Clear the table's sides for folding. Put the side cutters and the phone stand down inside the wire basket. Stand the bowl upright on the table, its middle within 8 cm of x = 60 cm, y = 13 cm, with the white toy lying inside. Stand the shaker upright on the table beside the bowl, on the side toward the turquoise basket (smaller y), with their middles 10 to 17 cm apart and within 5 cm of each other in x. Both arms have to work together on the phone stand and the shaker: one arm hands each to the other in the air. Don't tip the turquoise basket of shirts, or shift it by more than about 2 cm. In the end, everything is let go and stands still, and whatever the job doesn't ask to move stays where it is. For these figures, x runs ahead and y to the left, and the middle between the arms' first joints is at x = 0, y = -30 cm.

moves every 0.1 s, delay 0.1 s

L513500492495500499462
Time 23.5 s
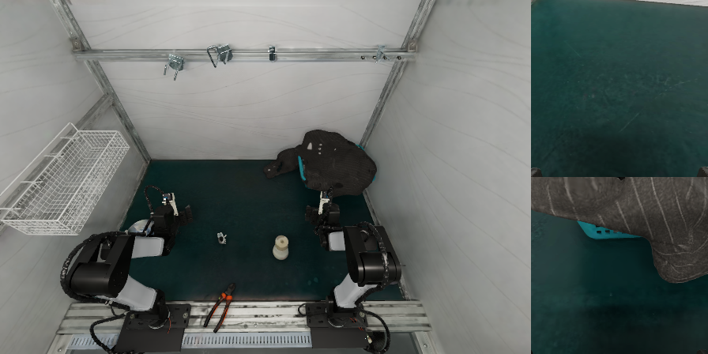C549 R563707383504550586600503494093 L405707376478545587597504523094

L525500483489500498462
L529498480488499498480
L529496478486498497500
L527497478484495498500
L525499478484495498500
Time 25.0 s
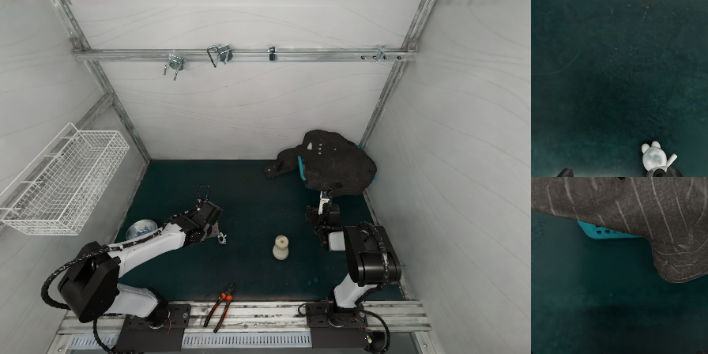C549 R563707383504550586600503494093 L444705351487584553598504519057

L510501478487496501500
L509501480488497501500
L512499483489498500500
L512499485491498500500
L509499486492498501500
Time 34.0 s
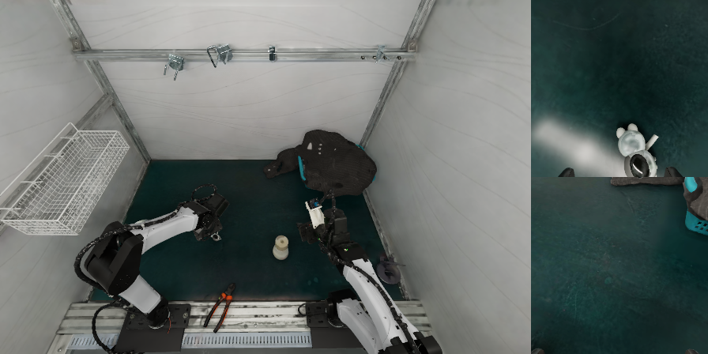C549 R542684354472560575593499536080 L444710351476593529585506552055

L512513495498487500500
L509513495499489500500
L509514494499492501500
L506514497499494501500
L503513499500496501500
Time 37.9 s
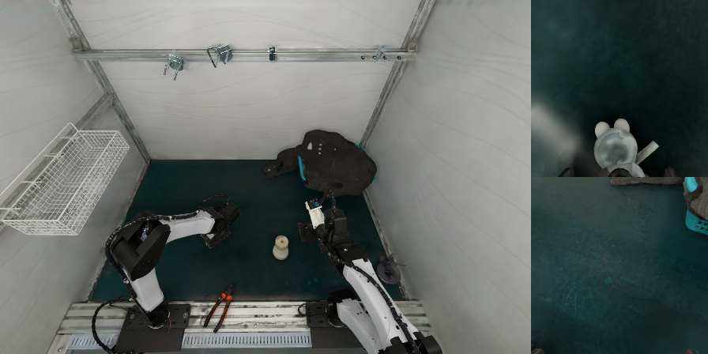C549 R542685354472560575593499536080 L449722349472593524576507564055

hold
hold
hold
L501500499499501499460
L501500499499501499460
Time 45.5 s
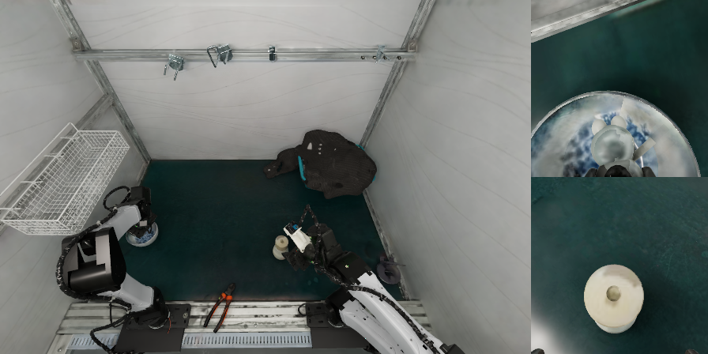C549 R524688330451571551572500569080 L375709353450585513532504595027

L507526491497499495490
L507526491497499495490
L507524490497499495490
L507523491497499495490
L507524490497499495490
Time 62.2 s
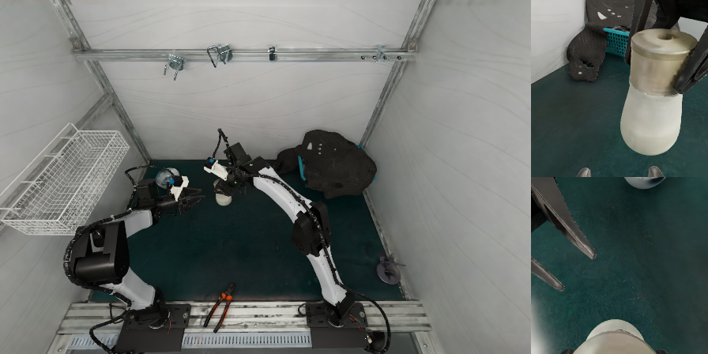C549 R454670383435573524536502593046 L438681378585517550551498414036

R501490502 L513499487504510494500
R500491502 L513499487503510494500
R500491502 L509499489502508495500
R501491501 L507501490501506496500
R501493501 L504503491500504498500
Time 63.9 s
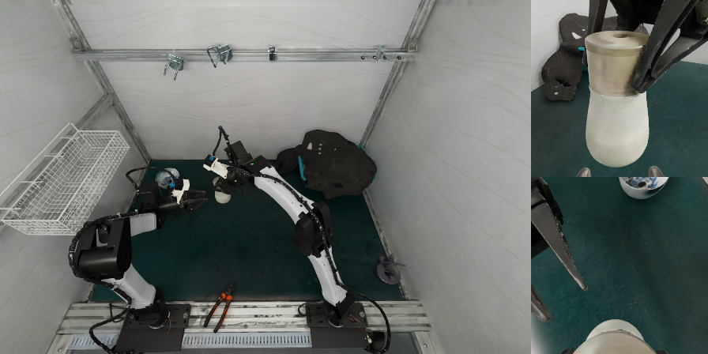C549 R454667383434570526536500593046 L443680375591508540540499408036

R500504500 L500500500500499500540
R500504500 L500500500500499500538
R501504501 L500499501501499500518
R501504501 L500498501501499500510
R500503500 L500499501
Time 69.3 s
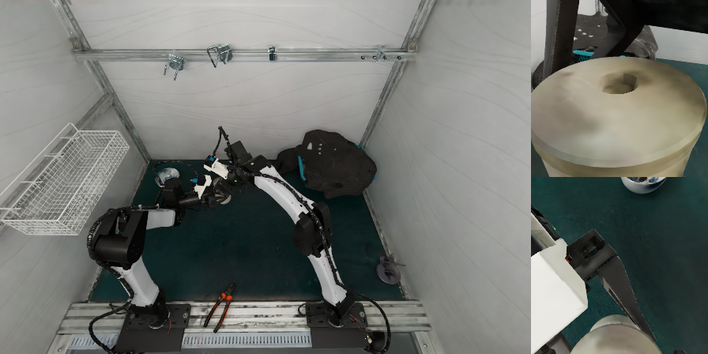C549 R456668382436573524537501593067 L460682381591509540540501408057

R539465490502499502500 L495502506500496500490
R537467489502498503500 L495502507500496500490
R540473489501498503500 L490504512501493499490
R541482489500497502500 L486505516501490499490
R541489488499496501500 L484504517501489499490
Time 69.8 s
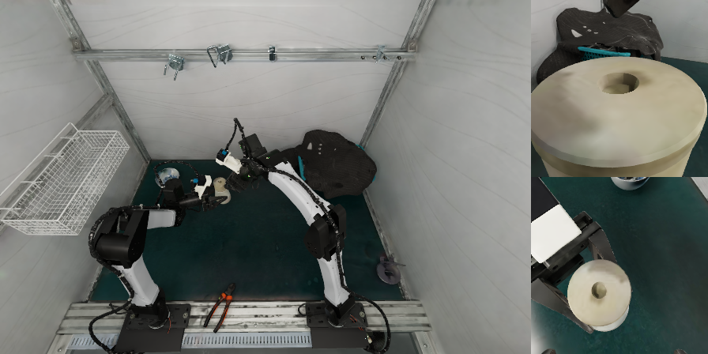C549 R470659382436572527538500592067 L459685383589510544544500410057

R544491490500497501500 L480504522502487499490
R545490490500496502500 L477503525503485499490
R546490488500496502500 L476505527503483499490
R534490489501495503500 L480502522503486500490
R519492487501495502500 L477502525503484500490
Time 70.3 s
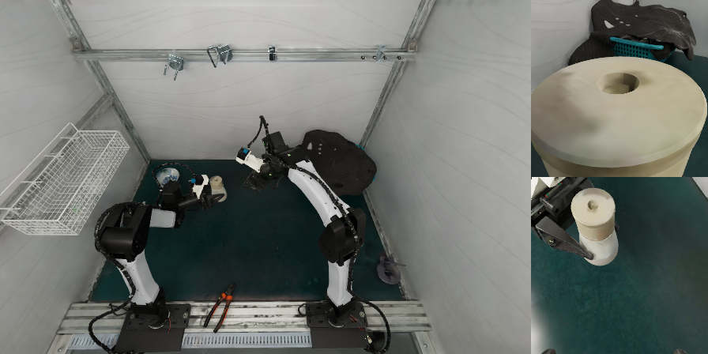C549 R486658383437572527540500592067 L453689390582511556557498418057

R505494486500495502500 L472503530504481499490
R500495487499495502500 L474502528504483499490
R500496487499496502500 L471503532504480499490
R500495488499497502500 L469500535505479499490
R500495488499497502500 L473494532507482499490
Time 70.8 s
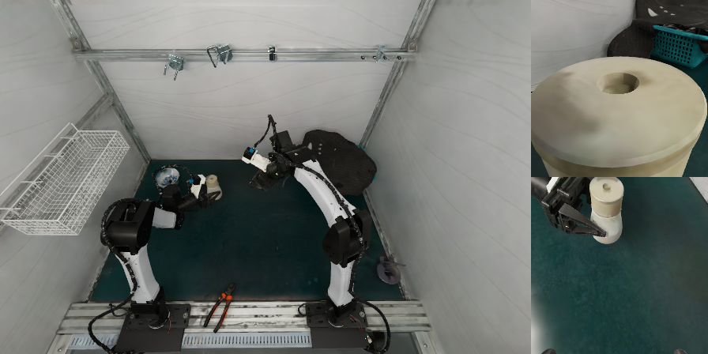C549 R489658382436572527538499592067 L446696397569514571572497430057

R501495490500498502500 L470494535507480500490
R501495492 L467490539508478500490
R500497496 L471485536509481500490
L468488538509480500490
R499502501 L465490540509478500490
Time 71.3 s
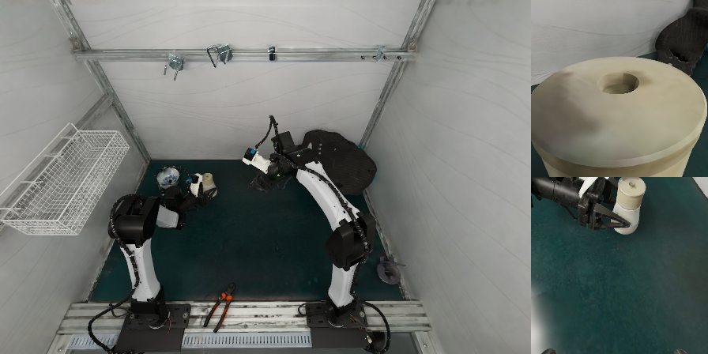C549 R489656379434571526536500593067 L437703406552517584585497448057

R500502502 L470487536509481499490
R499502502 L467488536509479499490
R499500502 L465487538510478500490
R499501502 L469483535511480500490
R499500502 L468485534510480500490
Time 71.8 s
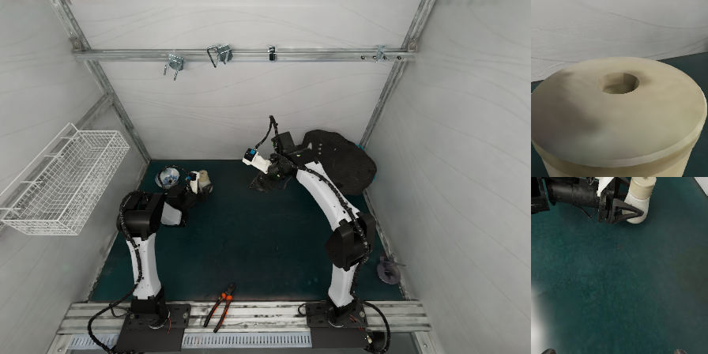C549 R489656379434571525536501593067 L428710416532519593595499468057

R499500502 L469485532510481499490
L472483531510482499490
L475484528510484499490
L478483523510487500490
L480485521509488500490
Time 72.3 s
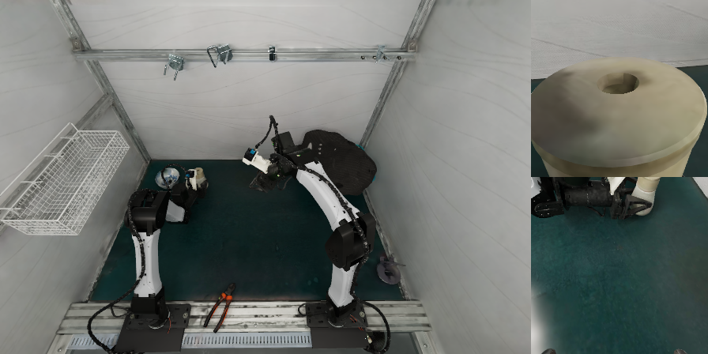C549 R489656379434571526536500593067 L420714425514518597599500486057

L483487517508490500490
L487488513507492500490
L488490510506494500490
L490493509505495500490
L491496508505496500490
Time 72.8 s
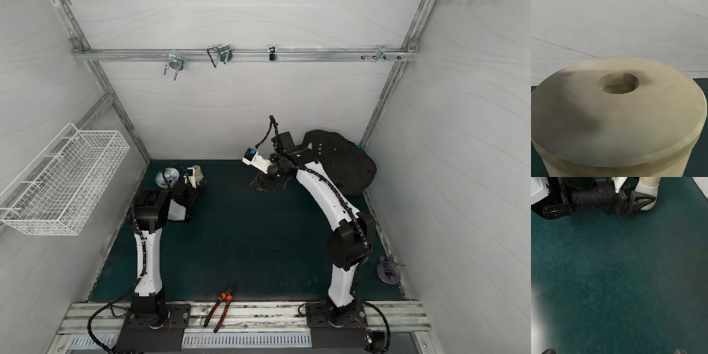C549 R489656379434571526536500593067 L417714428506514599600501494057

L492499508504496500490
L492502507504497500490
L493502506503497500490
L493502505502497500490
L494502505
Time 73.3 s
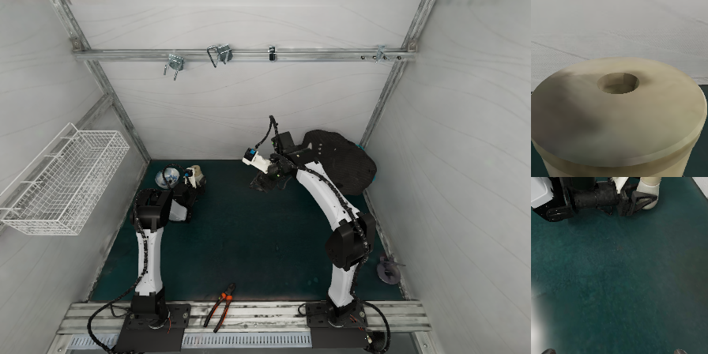C549 R489656379434571526536500593067 L416714429505510599600501495057

L493502505
L493502505
L493502504
L495502503
L497502502
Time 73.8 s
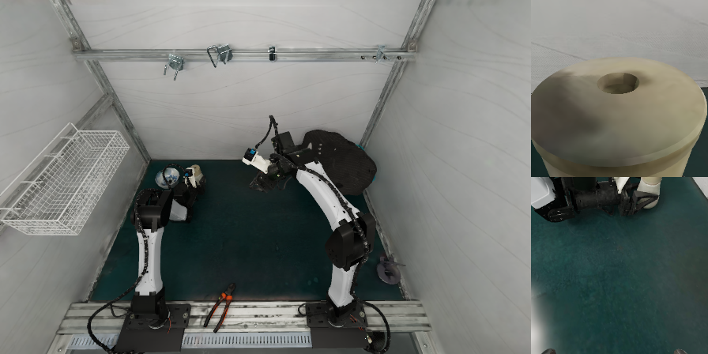C549 R489656379434571526536500593067 L416714430504509600600501496057

L498502501
L499502500
hold
hold
hold
R500501500500500500474 L500502500499500500528
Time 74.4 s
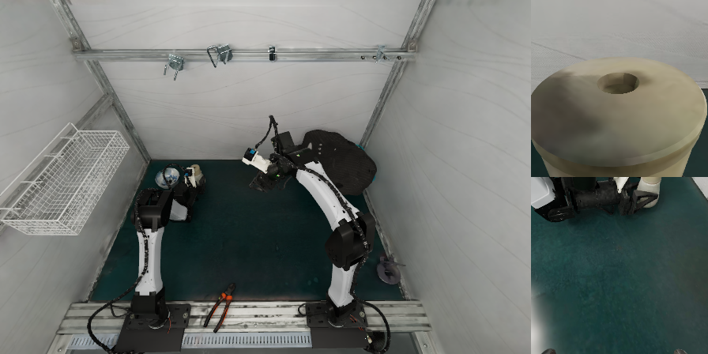C549 R489656379434571526536500593067 L415714430503509600600501497057

R500500500500499500474 L499502500499500500528
R500501500500500500486 L500501500499500500525
hold
L501497500
L501496500
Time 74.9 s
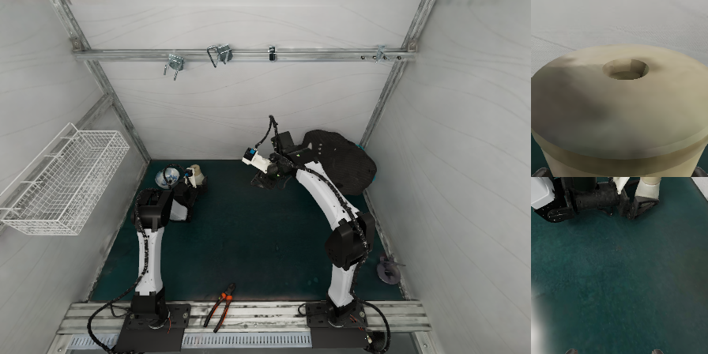C549 R489656380434571526536500593041 L415715430502511599600501498084

L501496500
R513507494500505501500 L500491489
R526513488501511502500 L499486477
R535515483502515503500 L498482468
R539503487506519505500 L499469464503500500500
R540496494510522507500 L500459464506501500500
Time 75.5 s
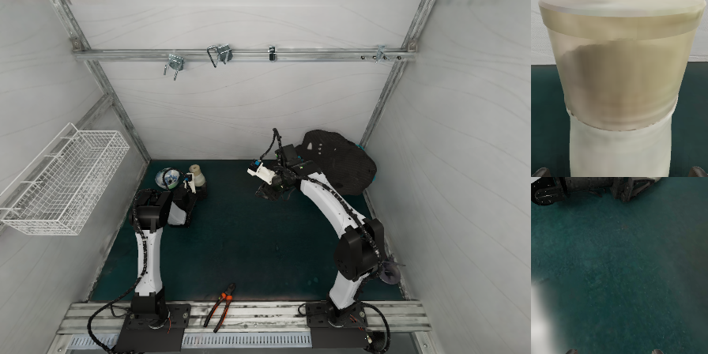C549 R495665373437573527543503590041 L415719423502517599600501498084

R536497497509521507500 L502461466506501500500
R535502498508521506500 L506467465504502501500
R534504500507521506500 L510473462501503501500
R535506499507521506500 L512477459500503502500
R534504500507520506500 L516479459498504502500
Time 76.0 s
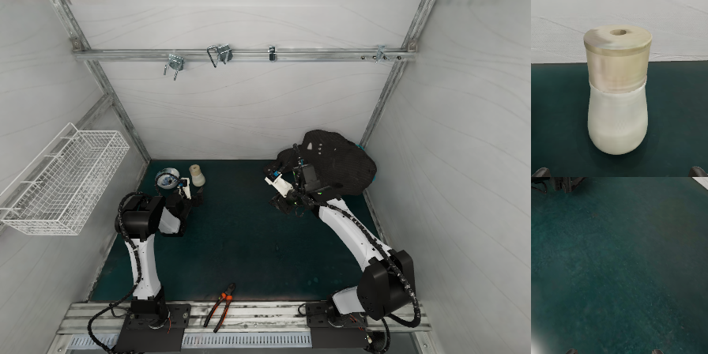C549 R509669368442567546562500578041 L415711408502518598600501498084

R533503500507520506500 L521485458496505503500
R532503501507520506500 L522490456494505504500
R525501502506516505500 L516495466495504504500
R525501502506516504500 L515499465494503504500
R526502502506517504500 L515502463492503504500
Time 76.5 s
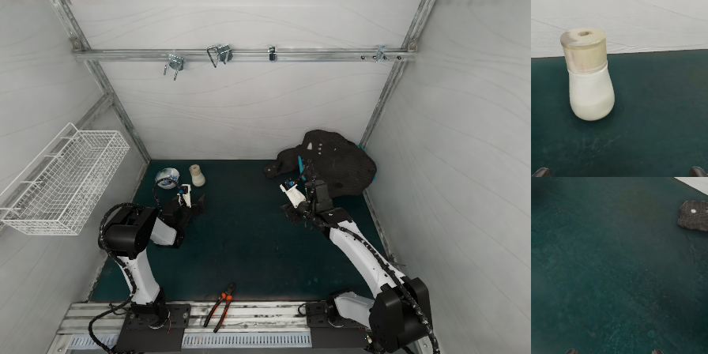C549 R521674365451562561578499563041 L421705392507523597600502492084

R530506500506519505500 L518503454490504504500
R526503501505516504500 L514500464493503504500
R525502502506517505500 L513502464492503504500
R526501502506518505500 L513508460490503504500
R529505500506519505500 L516509452488503505500
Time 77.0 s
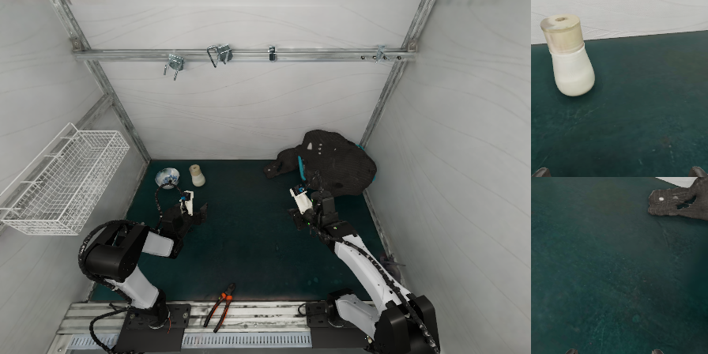C549 R529678362460559570586500550041 L427703380511530595599504487084

R525502502505516504500 L512508461490503504500
R525502503506517504500 L511510461490502504500
R526503503506518504500 L510515458487501504500
R529505500506520505500 L514517450486502504500
R525502502506517504500 L508515460488501504500
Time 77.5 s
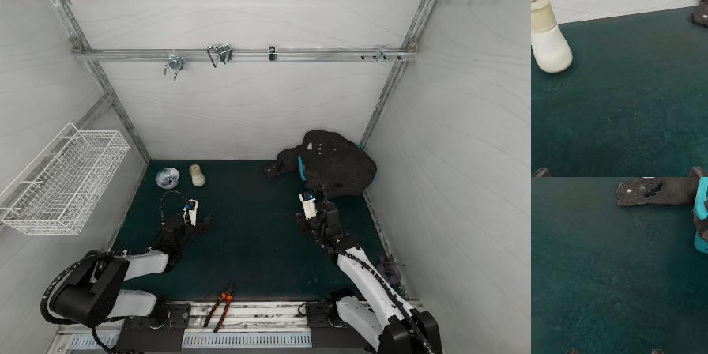C549 R536682360470556577594501535041 L434701366516537591598506481084

R525501502506517504500 L505518459487500504500
R526501503507518505500 L505522456485500505500
R529504501507520505500 L509521449484501505500
R525502501506517504500 L504520458487500505500
R525501502506517504500 L501523458485498507500
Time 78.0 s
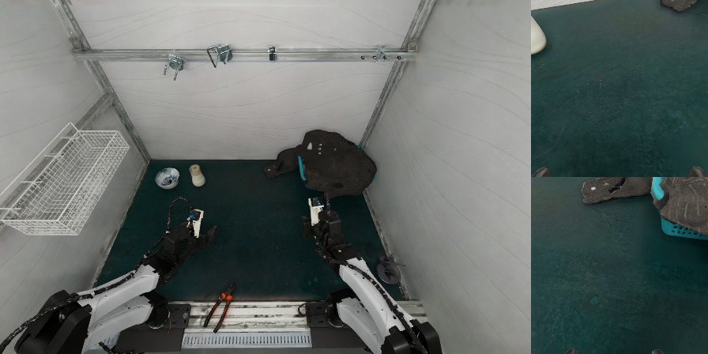C549 R544686358483553583598504518041 L442698351521544587596505474084

R526500502507518504500 L501524457485498508500
R529503500507520505500 L505519452485499507500
R525501500506518504500 L500511464489497505500
R525500500507518504500 L498506467490496505500
R526500501507519504500 L500505465491496506500
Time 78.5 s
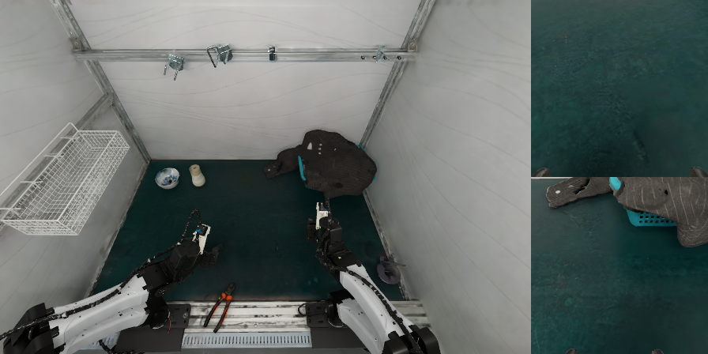C549 R551689357496550586600506501041 L447702335524556579595506468084

R528503499507520505500 L504505458490498506500
R523501499507517504500 L499503468492496505500
R524500499507518504500 L494503470493494506500
R525499498508519504500 L495505468492494506500
R527501497508520504500 L500504461492497507500
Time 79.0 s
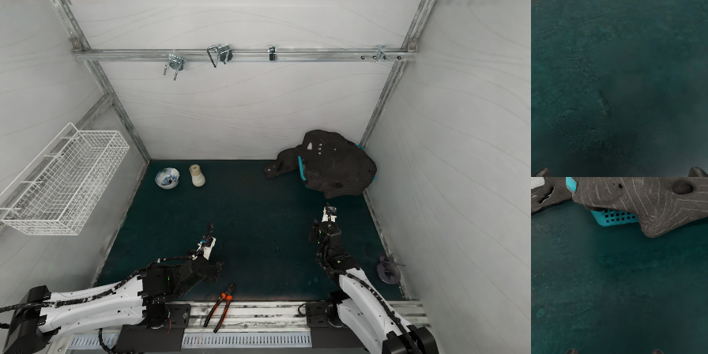C549 R559692356511547587598510482041 L454702319526566570592504462084

R523501497507517504500 L496503471494495506500
R523501497507518504500 L494502473495494506500
R524500496507519504500 L495501471495495506500
R526503495507520504500 L500500465494497506500
R522503495506517503500 L497500474496496505500
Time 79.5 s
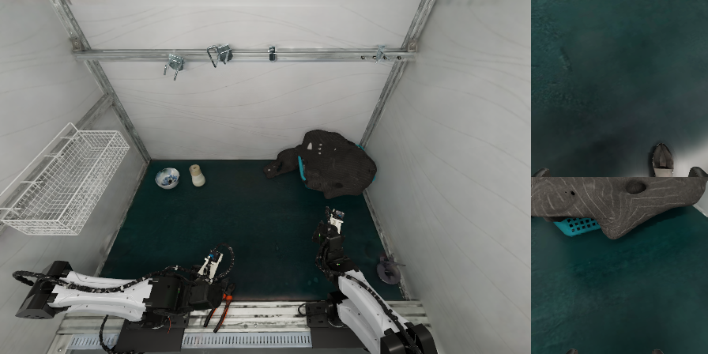C549 R565694354524545586593514467041 L459702305525574562591504459084

R522502494506517503500 L495500475496496505500
R524502493506519503500 L496501472495497506500
R526503492507520504500 L501499464494499506500
R522504492506517503500 L498500472495499506500
R526505489506521504500 L490502486497497506500
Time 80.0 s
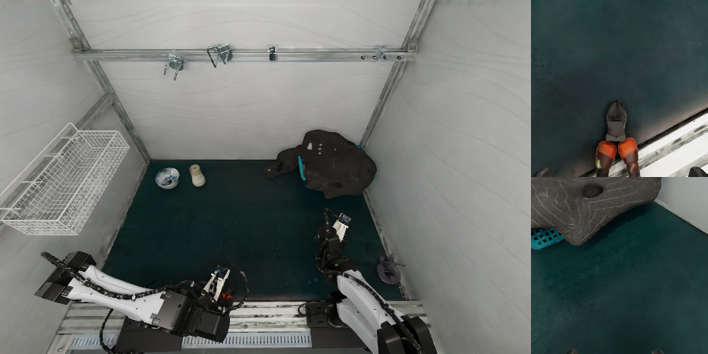C549 R571697351538543582586518451041 L465702291525579555590502456084

R531505486507525504500 L484502499500497506500
R537507482508529505500 L484501503501498506500
R540508478508531505500 L486501503502499506500
R542507475509533505500 L487501502502500506500
R542506472509534505500 L487500502502500506500
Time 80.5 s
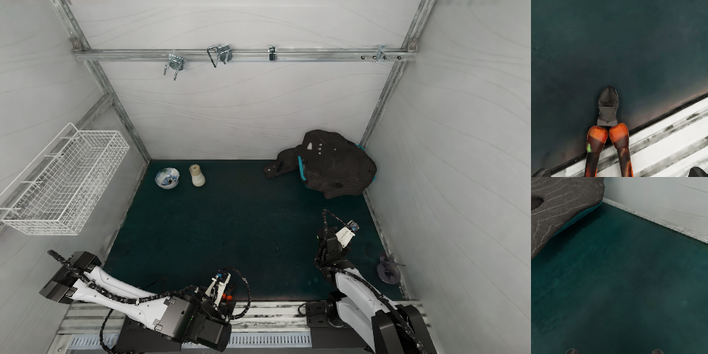C549 R580700347555542572569525432041 L465702288523581554591501459084

R542507468508534504500 L489500502502500505500
R543508463506534504500 L492500502501500504500
R543508460505533503500 L495500502
R542508457504532503500 L498499501
R539506456504530503500
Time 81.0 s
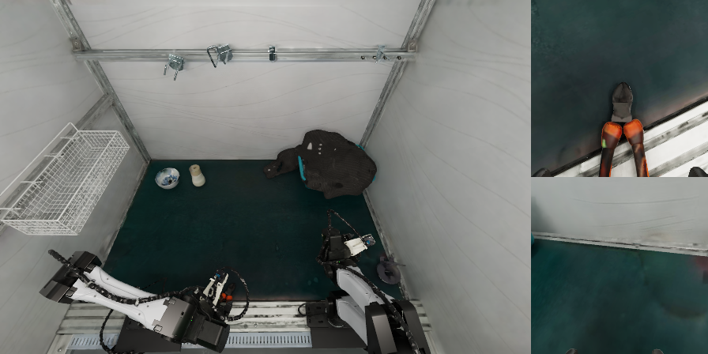C549 R594703335576543549535537414041 L462702289519581555591507459084

R535505457503527502500
R529504462502523501500
R523505466500519500500
R519506469498516500500
R516505472498514500500
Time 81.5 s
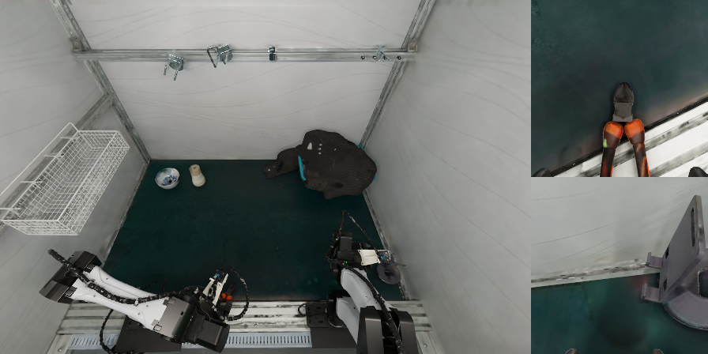C549 R604704325584545531510544411041 L462702289519581555591507459084

R514504474498512499500
R511504477497510499500
R510504479497509499500
R509505479497508500500
R509505479497508500500
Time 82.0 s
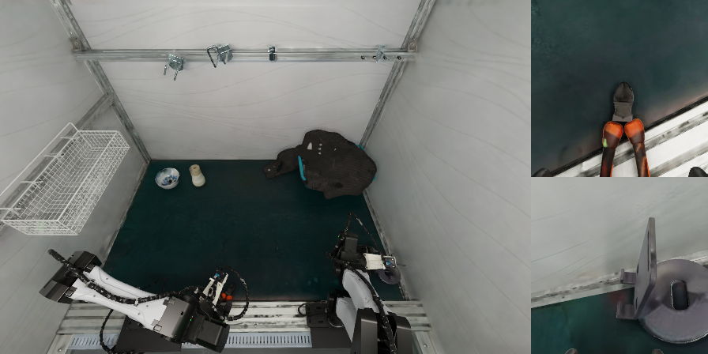C549 R607704321586545524501545411041 L462702289519582555591507459084

R508505480497507500500
R505507483496505500500
R503508486496504500500
R501508488496503500500
R501507488496503500500
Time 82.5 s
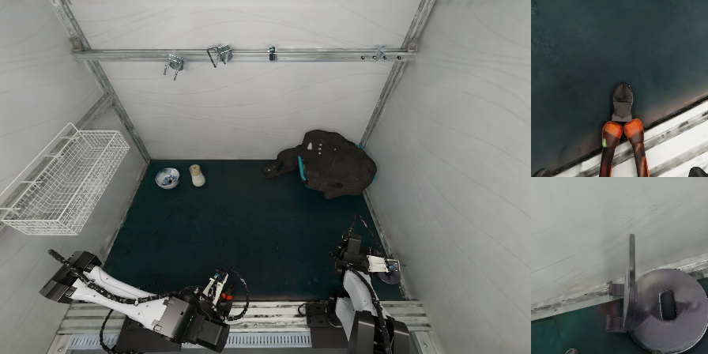C549 R609704318587545520497546411041 L462702288519582555591506459084

R501506489496503500500
R501506489496503500500
R501506489496502500500
R502503492497502500500
R502501494
R501499499
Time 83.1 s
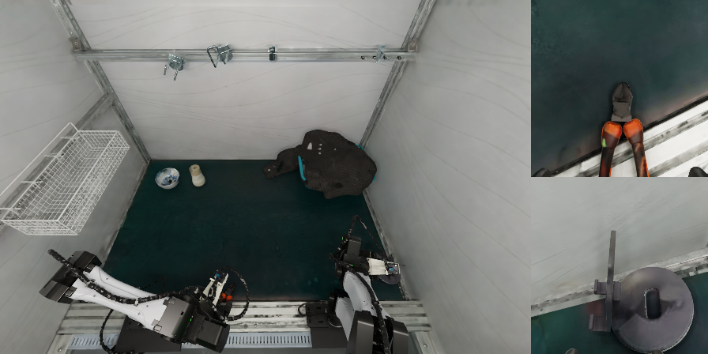C549 R609706315587546517495543410041 L462702288519582555591506459084

R501498500
R501498501
R501498501
R501498501
R501498501
R501498501
R500498501
R500498501
R500498501
R500498501 L501513501500500500488
R500498501 L502526502500499500488
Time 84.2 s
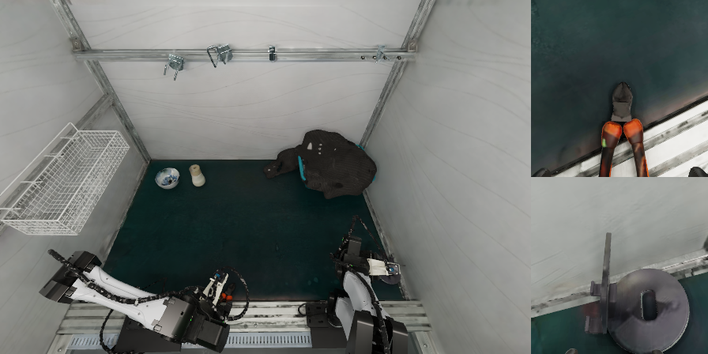C549 R609706315587546516494542410041 L462702288520581554591506459079

R500498502 L502535502501499501493
R500499501 L500539503
R500499501 L501527502
L502522502
L501520503
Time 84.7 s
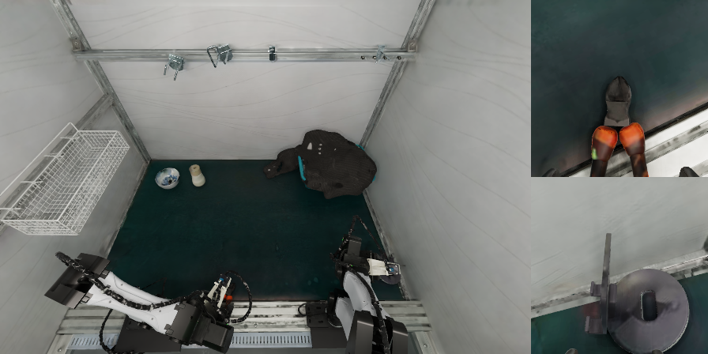C549 R609706315587546516495542410041 L464712288520581555591506459073

L497519504
L495519504
L496517503
L495515503
L494514504
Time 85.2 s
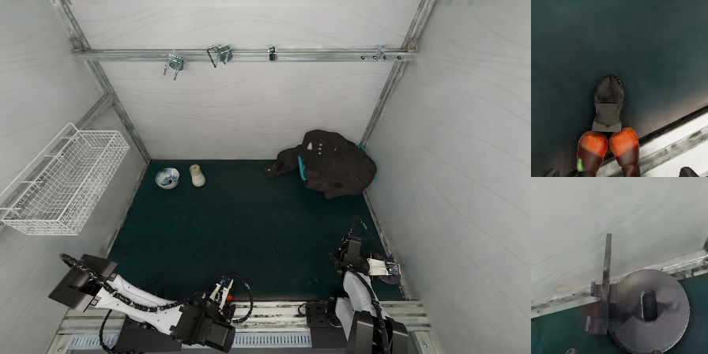C549 R609706315587546516495542410041 L465716288520581554591505459073

L494514504
L493514504
L492515504
L493515504
L492514504
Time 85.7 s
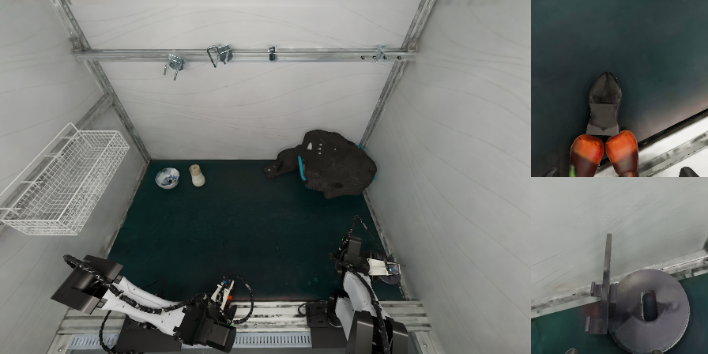C549 R609706315587546516495542410041 L465719288521581554591504459073

L492512504
L492509504
L492508504
L491507504501499503500
L491508504501499503500
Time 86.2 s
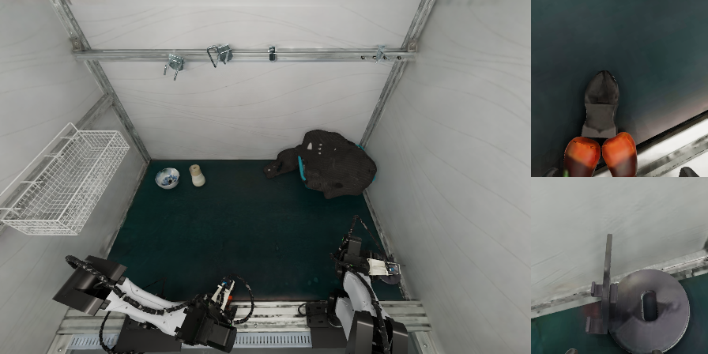C549 R609706315587546516495542410041 L465721288521581554591503459073

L492506504501499503500
L495504502
L498501501
hold
hold
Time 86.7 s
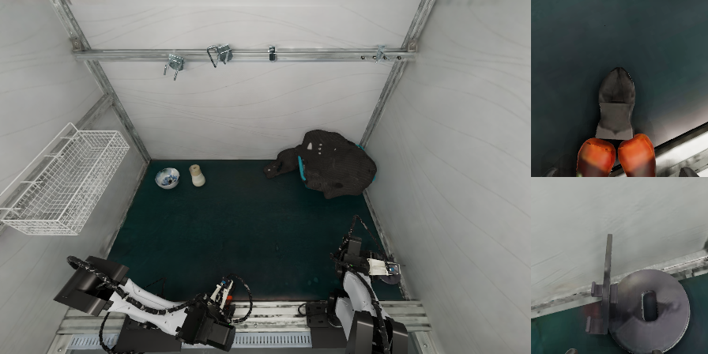C549 R609706315587546516495542410041 L463722289519581555591506460073

hold
L500500500500500500460
L500500500500500500460
L500500500500500500460
L500500500500500500460
L500500500500500500460
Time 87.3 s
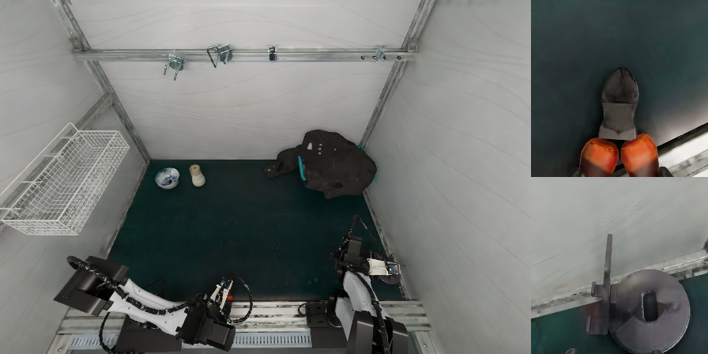C549 R609706315587546516495542410041 L463722289519581555591507460046

L500500500500500500460
L500494500
L500488500
L496481500
L495475500501499498490
L488468502502498497490
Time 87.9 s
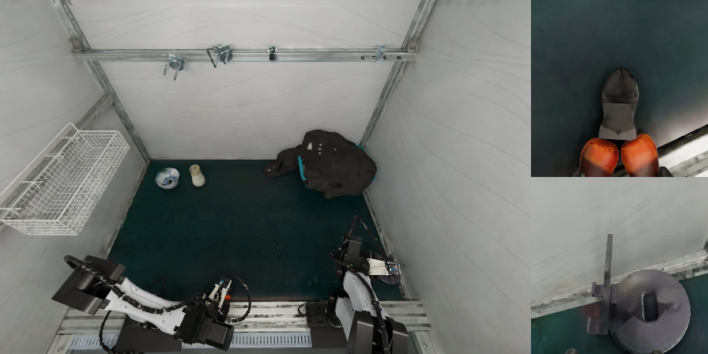C549 R609706315587546516495543410041 L461721290517582555591508460046

L480463505504497497490
L470455512507495497490
L462448519510494498490
L462439528512492499490
L463433534514492500490
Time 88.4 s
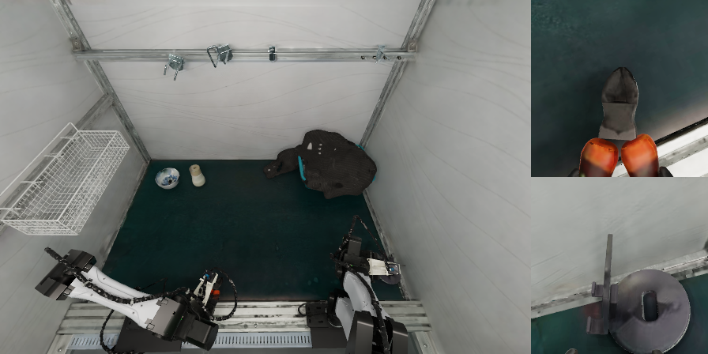C549 R609706315587546516495543410041 L452708292519580557593504463046

L468429539515492501490
L471427543515492501490
L475427545515494503490
L478426544515497503490
L480426543514500504490
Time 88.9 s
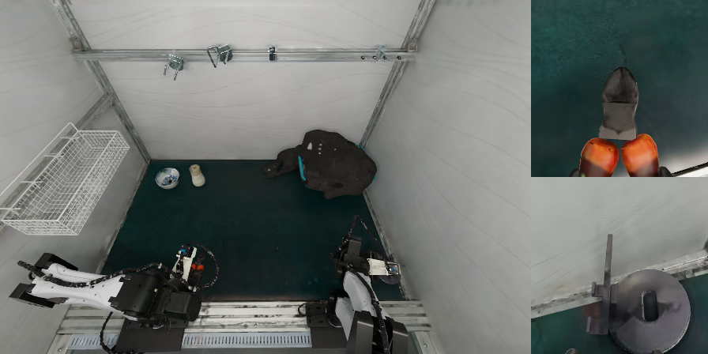C549 R609706315587546516495543410041 L442684305513574566597502478046

L481426542514501504490
L481426540513502503490
L485427537512504502490
L486427534511505500490
L488426533511507498490
